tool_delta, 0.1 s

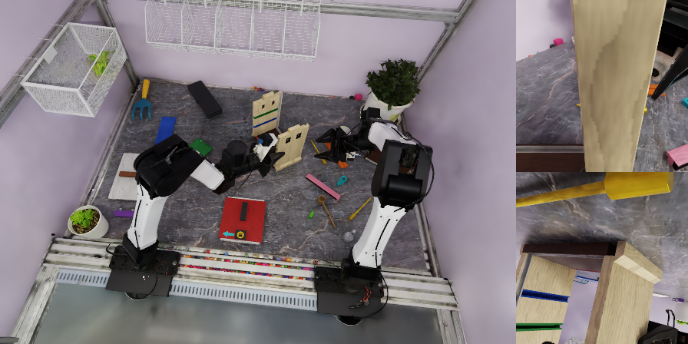R 232 800 560, -76 61 24, -14 21 -97, 52. L 92 789 532, 87 16 47, 47 0 -88, 12. Camera 888, 2 87 50, 100 -2 0

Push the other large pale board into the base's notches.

R500500500500500500501 L502498499501501500488
